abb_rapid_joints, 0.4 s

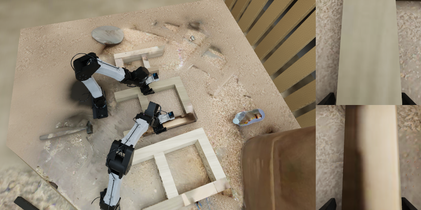R joints 53 131 101 -38 25 44, 368 64 37, 54 3 -84, 7 -100 1, 76. L joints 6 87 36 -2 2 2, 352 343 32, 60 3 -80, 6 -100 1, 77. Camera 242 -306 1106, 10 43 -90, 97 -23 0
T_ROB_R: MoveAbsJ [53.1,130.6,100.5,-37.6,24.7,44.1], vmax, fine, tool0;
T_ROB_R: g_MoveTo 76.1;
T_ROB_L: MoveAbsJ [6.3,87.4,35.9,-1.7,2.1,1.9], vmax, fine, tool0;
T_ROB_L: g_MoveTo 77.0;

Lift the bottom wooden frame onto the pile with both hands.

T_ROB_R: MoveAbsJ [52.7,131.6,99.7,-36.6,24.2,43.4], vmax, fine, tool0;
T_ROB_R: g_MoveTo 75.5;
T_ROB_L: MoveAbsJ [6.4,87.3,35.3,-1.1,2.2,1.9], vmax, fine, tool0;
T_ROB_L: g_MoveTo 76.1;
